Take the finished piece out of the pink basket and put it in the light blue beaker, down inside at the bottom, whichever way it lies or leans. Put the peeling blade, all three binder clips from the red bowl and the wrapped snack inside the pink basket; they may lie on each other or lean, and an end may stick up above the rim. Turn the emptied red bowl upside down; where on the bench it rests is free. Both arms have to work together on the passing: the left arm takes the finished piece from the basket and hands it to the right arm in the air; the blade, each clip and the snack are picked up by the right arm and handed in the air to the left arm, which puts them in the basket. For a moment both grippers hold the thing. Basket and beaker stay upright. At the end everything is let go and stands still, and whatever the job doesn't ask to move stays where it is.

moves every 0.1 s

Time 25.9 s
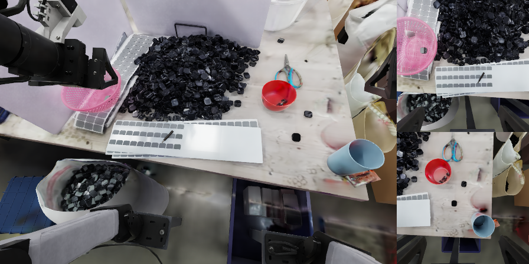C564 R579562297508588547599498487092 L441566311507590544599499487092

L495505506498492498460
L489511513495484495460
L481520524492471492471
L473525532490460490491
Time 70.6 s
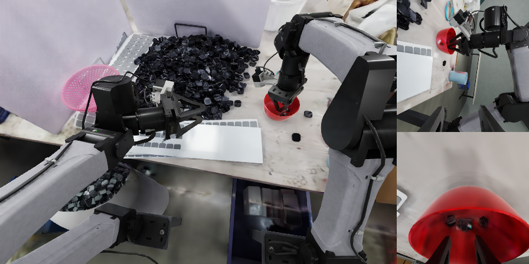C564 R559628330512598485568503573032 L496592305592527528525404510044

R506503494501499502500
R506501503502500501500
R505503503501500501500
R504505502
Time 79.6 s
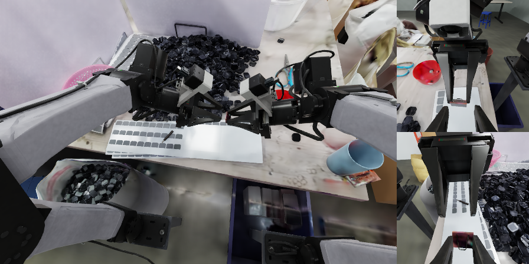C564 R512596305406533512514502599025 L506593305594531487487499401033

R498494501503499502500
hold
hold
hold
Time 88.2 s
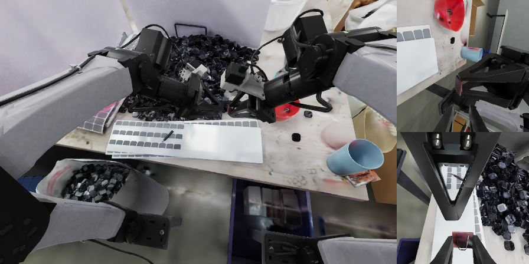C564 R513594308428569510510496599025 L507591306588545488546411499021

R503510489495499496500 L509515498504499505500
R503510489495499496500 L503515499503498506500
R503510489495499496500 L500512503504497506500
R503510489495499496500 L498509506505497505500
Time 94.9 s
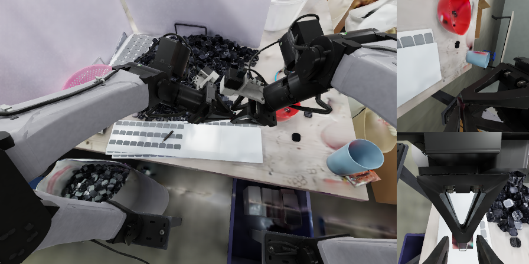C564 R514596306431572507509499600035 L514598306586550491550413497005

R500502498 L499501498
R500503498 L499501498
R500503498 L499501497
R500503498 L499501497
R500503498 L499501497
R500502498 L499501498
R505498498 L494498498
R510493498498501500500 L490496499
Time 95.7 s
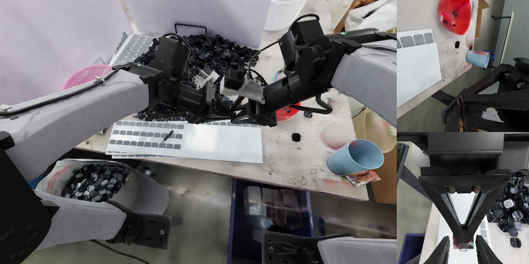C564 R514596306431572506509499600034 L513598306586550491550413497005

R519493502489511496500 L475493503501501503496
R526496508480521493500 L462488508503501505496
R529505511471532489500 L450488516506501510496
R531518512464538486500 L445491518508503513496
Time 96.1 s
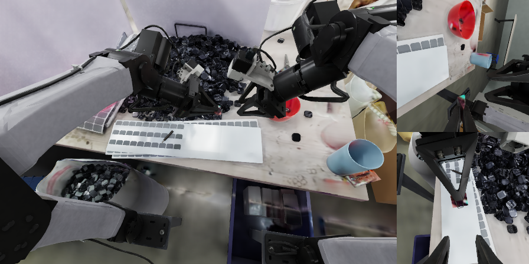C564 R519591309434575509525510596034 L502594311584554495554416494005

R532528511461543484500 L441501516507504517496
R534528512461546483500 L437510515505505521496
R535527513464549482500 L435512513505505523496
R535525514466551481500 L435511513505506523496
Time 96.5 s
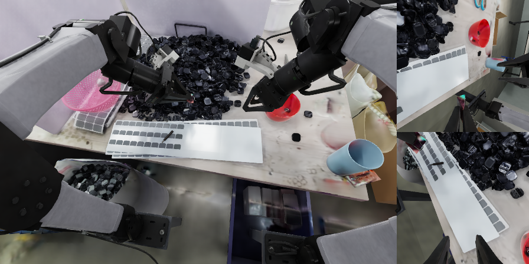C564 R525595314447584507561533572034 L484594319575566501566426487005

R536525514469552481500 L435509512505506523496
R537526515471553481500 L434509513504506523496
R537526514473554481500 L434509513504506523496
R538525515475555480500 L433509513503506523496
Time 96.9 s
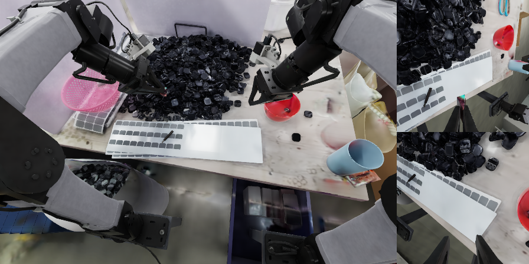C564 R532600319462592506589535528034 L465595327561579507578441480005

R539525515478556480500 L433509512503506523496
R539524514480557479500 L433508513502506523496
R540524513482558479500 L433508513501506523496
R540523514484558478500 L433508514501505523496
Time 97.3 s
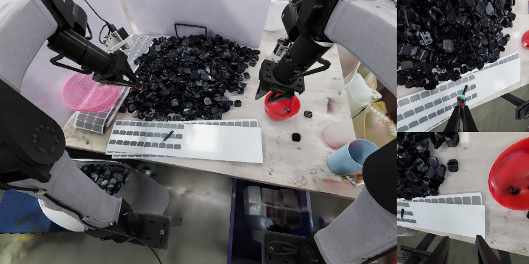C564 R539603324477597505594523476034 L445596335545588512587459474005

R540524514487558478500 L432508513501505523496
R540523513489558478500 L432508512500505523496
R540523512492559477500 L432507513500505523496
R541522513494559477500 L432507514500504523496
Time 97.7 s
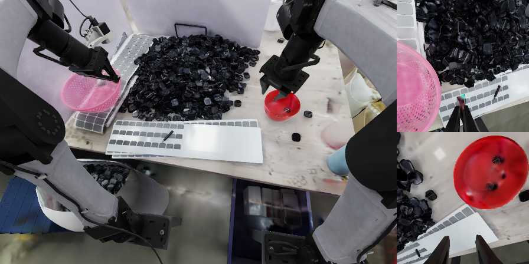C564 R546607329493600504571508430034 L426597342528594518593478470005

R540521511497555477500 L436507512499504521496
R539520510498552477500 L439507510499504520496
R535518507499545479500 L448507507498503518496
R533516507500540480500 L454507504497503516496
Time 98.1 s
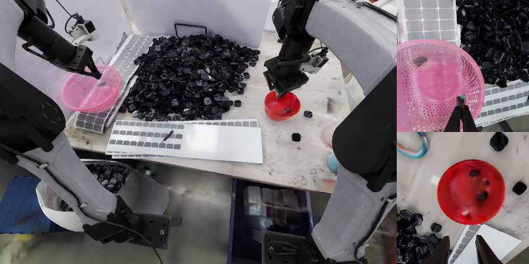C564 R552611333508600504534501406034 L410597348513597521594495467005

R529514503500532482500 L463506503497502513496
R527513502499526484500 L469505502497502511496
R524511500498519486500 L476505499496501509496
R521511499498514487500 L480505497496500508496
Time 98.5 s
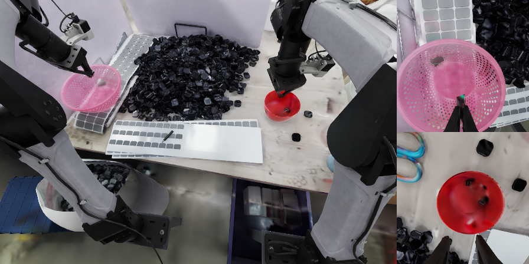C564 R555612335515599504513502401034 L404598350506597523594502465005

R519511497497509489500 L485505495496500506496
R518511496496507489500 L487505494496499505496
R518511496496505490500 L488505495496499504496
R517511496495505490500 L488505494495499504496
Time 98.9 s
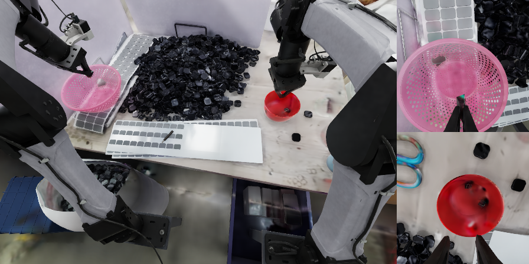C564 R556612335517598504509502400034 L403598350505597522593503464005

R515510496496503491500 L488505494495499504496
R511506496497502493500 L490505495496499503496
R508500498499501495500 L494504495497499502496
R505499498499500497500 L498502496
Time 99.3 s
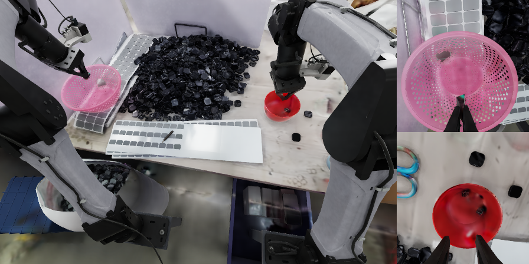C564 R559614335523597501506499400034 L400599349502598520594505465005

R503499498 L500501498
L501500498
L502500499
hold
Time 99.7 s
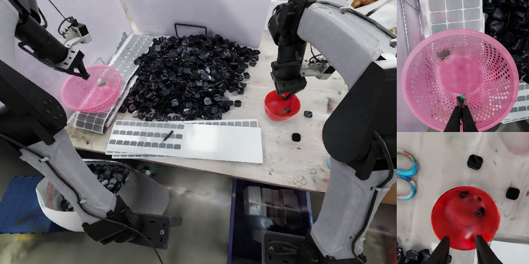C564 R560614334525597500506498400034 L400599349501598519594506465005

hold
hold
R503506514509498501488 L500510505
R507511528517496502488 L498521510
R514520522518496502494 L498539512498500499496
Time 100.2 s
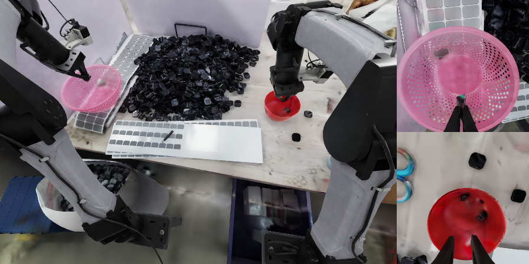C564 R560618334525597500507499400023 L400600348502598518594504465005

R519517517518497502500 L497553516497500499496
R516510509513499502500 L497554516
R511506505508500502500 L497547516
R505507506504499502500 L499535512502500501496
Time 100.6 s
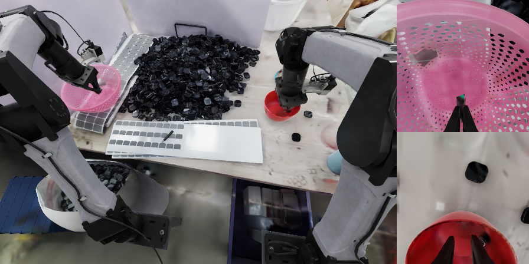C564 R566628333524597503506501400023 L400617348505599510594499465005

R503510504501499502500 L499528510503500501496
R503511506 L501522506501500501496
R503515506500500502500 L502520501499500500496
R502515506 L502512502
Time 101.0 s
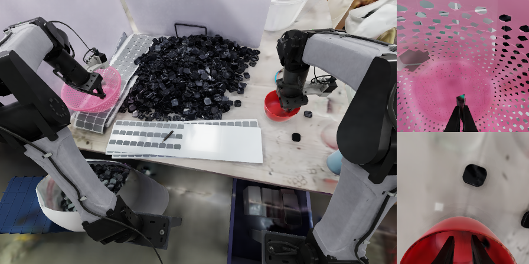C564 R567631332525597501505499400023 L400623347506599508594498465005

R501513507 L502509502
R500507508502499502500 L502507503
R500504509503499502500 L501504504
R500503509503499502500 L501501506
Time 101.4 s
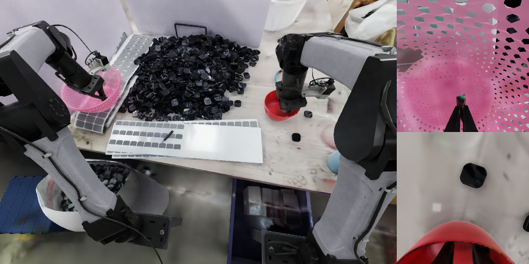C564 R568633332525597499505498400023 L401625347506600507594497465005

R500503509504499502500 L500501506
R500502509504499502500 L501501506
R500502509504499502500 L501501505
R499502508503499502500 L501500505
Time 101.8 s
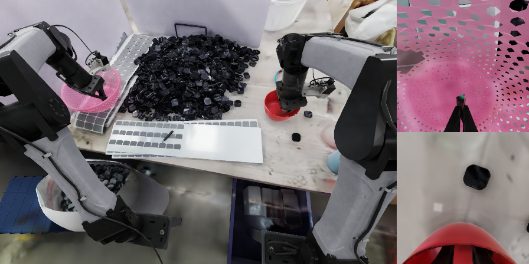C564 R568633333524597501505499400023 L400625347506600508594497465005

R498502505 L501499504
R498502503 L501498504
R498501502 L502499502
L502499501
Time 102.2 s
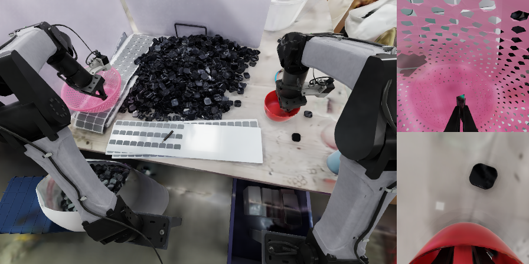C564 R568633334523597503506501400023 L400625348505599509594499465005

hold
hold
hold
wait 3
R501501499 L501499499499500499514
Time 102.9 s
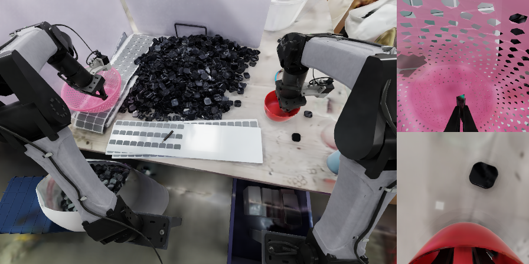C564 R568633334523597502506501400023 L401625348505599509594499465006

R502502500 L501499500499500499512
R502504500499501500500 L500499500500500499510
R502507500
R501507500498501500500
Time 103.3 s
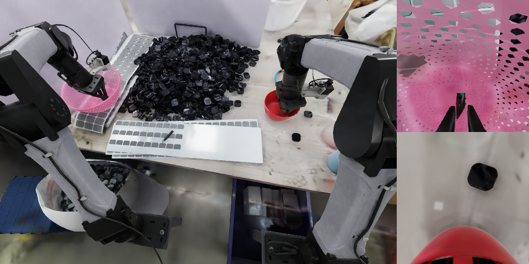C564 R568635334523597501506499400023 L401625348505599509594499465017

R500506501
R500504502
R500503501499500500500
R500503501
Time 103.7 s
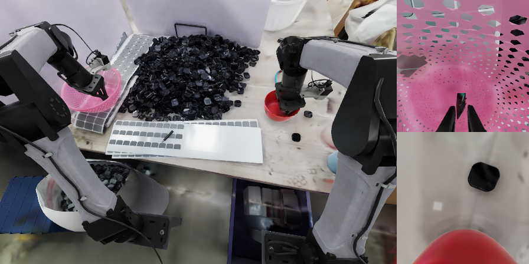C564 R568636334523597500506499400023 L400625348505599509594499465017

R500503501
R500503499
R500503499
R500503498
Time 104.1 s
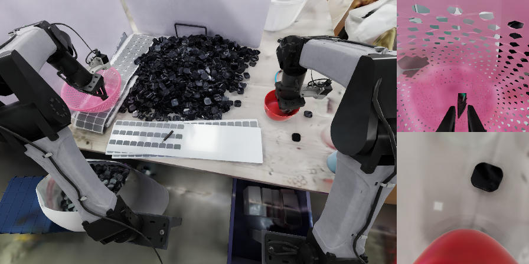C564 R568636335523597500506499400023 L400625349505599510594499465017

R500503498
R500503497
R500503497
R500503497
R500503497
R500502497
R500502497
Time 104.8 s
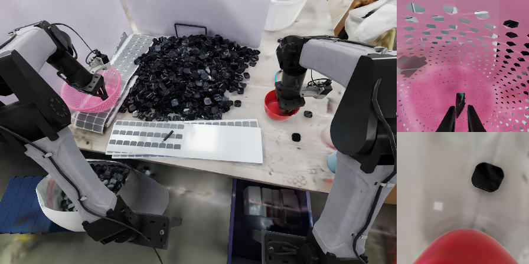C564 R568636335523597500506499400023 L401625348505599509594498465017

R500501498499500500489 L500486500501500501500
R500501499499500500489 L500472501503500501500
R500500499499500500493 L501448500505500502500
L502430498507501503500
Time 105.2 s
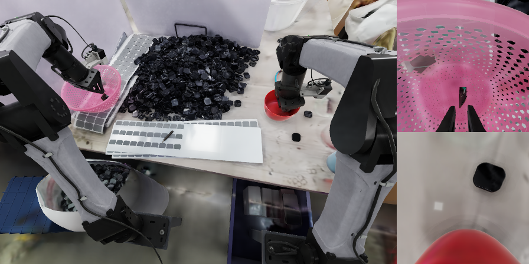C564 R568636335523597500506499400014 L400618350504599512594500465017

L520427488508508498500
L537430476508516493500
R500500499499500500507 L559447463508525487500
R500499499 L574462458508532484500
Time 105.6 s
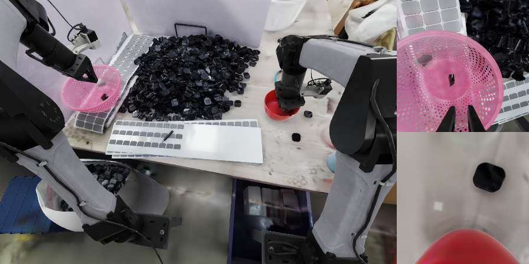C564 R568636335523597500506499400014 L409601345513598518588496453017

R500496499 L583477456509535481500
R500493499 L583482461513537480500
R500491499 L580483464517536480500
R500488498 L578480468522535480500
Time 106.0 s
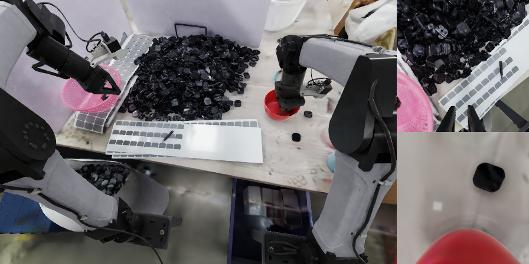C564 R568636335523597499506498400014 L434599331539591513566482427017

R499485499 L578478471526534479500
R498483500 L579478471528533477500
R494483502 L579480471526533473500
R490486502 L579482470524534470500
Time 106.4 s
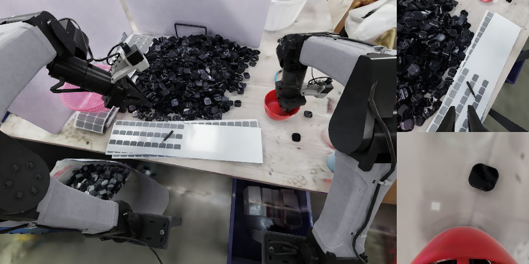C564 R568635334523597497506496400014 L457597320563577511535484408017

R487487501503504500500 L574483472520532466500
R486488501503508500500 L569484471516531463500
R484488502504511500500 L557483475514526465500
R484488503504514500500 L549487477510521467500
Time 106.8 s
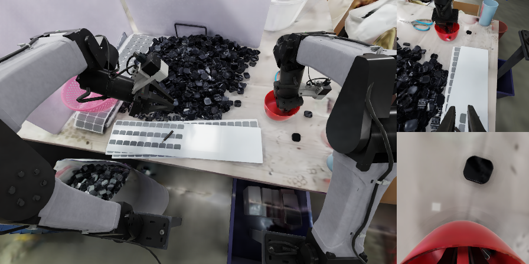C564 R566635333523597496500496400014 L477595314584554498501493400017

R488488502504511500500 L537492478505515473500
R492489502503508500500 L529493479502511477500
R494489501503505500500 L520493483501507483500
R494489502503503500500 L515494486500505487500
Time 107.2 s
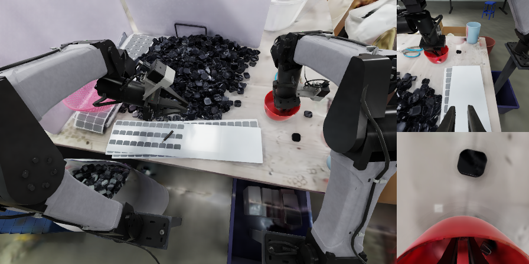C564 R565634333523597495494496400014 L485594311592538489488500401017

R494489503503503500500 L509496488498503491500
R494489503503502500500 L506497489497502494500
R494489503503501500500 L504498490496501496500
R496491502 L504498490496500496500
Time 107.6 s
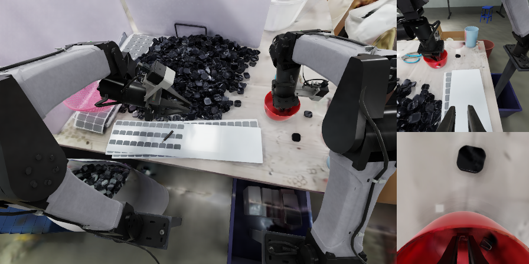C564 R564634333523597495492497400014 L486593311593535488487502401017

R498492502 L504499491496500497500
R500492502 L504499491496500497500
R501492502 L503498492497500498500
R501492502 L501497495
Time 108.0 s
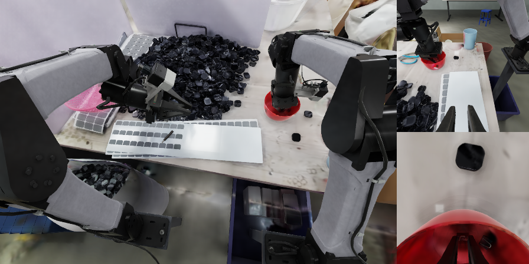C564 R563634333523597495492497400014 L487594309594532487487499401017

R500493502 L500497496
R500493502 L500497498
R501495501 L500498498
R500497501 L500497499
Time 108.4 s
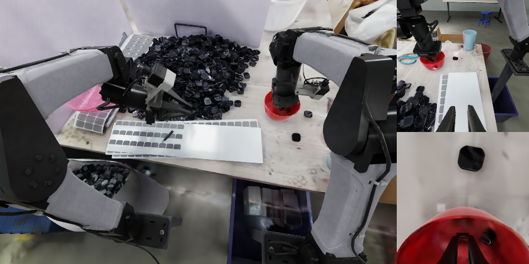C564 R563632334523597497492499400014 L487594308594531487487498401017

L500497499
L500497499
L500498499
hold
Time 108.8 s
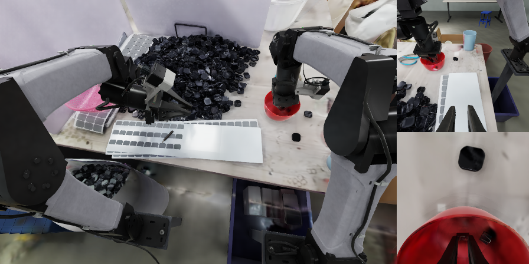C564 R563632334523597497492499400014 L487593308594531487487499401017

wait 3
R501503500
R501505500
R501508500
R500510500
R501512500
R500514500
R500515500
R501517500
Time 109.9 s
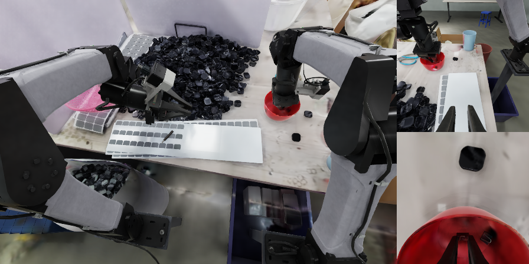C564 R563632334523597498492500400014 L487593308594531487487499401017

R500518499
R500518498
R501517499
R501516499
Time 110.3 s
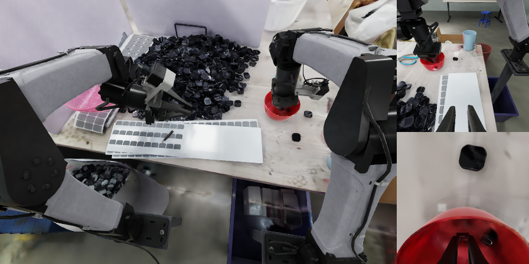C564 R563632334523597498492500400014 L487593308594531487487499401017

R500515499
R500515499
R501514499
R500511499
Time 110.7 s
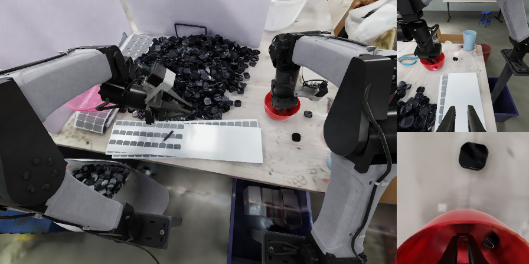C564 R563634334523597498492500400014 L487593308594531487487499401017

R501509499
R500508498
R500506498
R501504498
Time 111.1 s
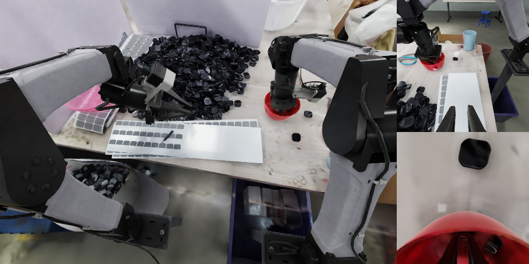C564 R563636334523597498492500400014 L487593308594531487487499401017

R501501499
R501500499
hold
R500500499499500500514
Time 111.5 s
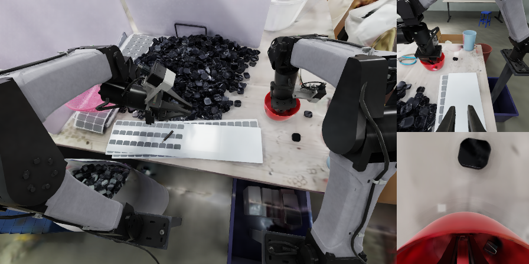C564 R563636334523597498492500400017 L487593308594531487487499401017

R500500499499500500510
R500500499499500500505
hold
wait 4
R500497499
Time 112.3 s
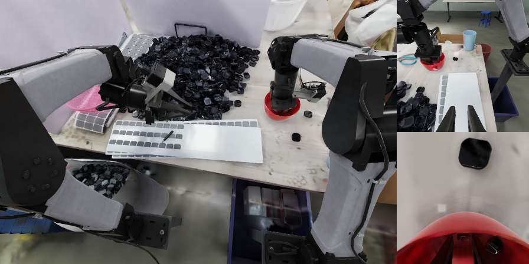C564 R563636334523597498492500400025 L487593308594531487487499401017

R500495499
R500490499
R501485499
R503481499500499500500
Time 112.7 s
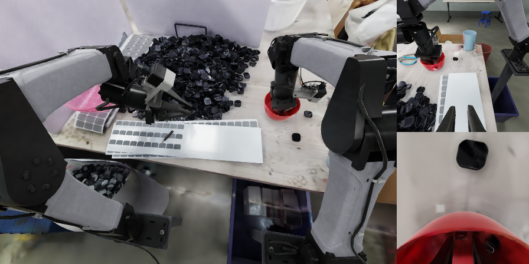C564 R563635334523597496492498400025 L487593308594531487487499401017

R506479501501497500500
R505482501497477502500
R504485501493457504500
R504486503491442506500
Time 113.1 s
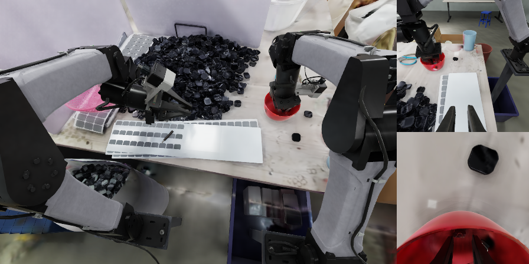C564 R564634333522597495508493401025 L487593308594531487487499401017

R503486503490434507500
R502487503491429507500
R501487504492427507500
R501487504493426507500
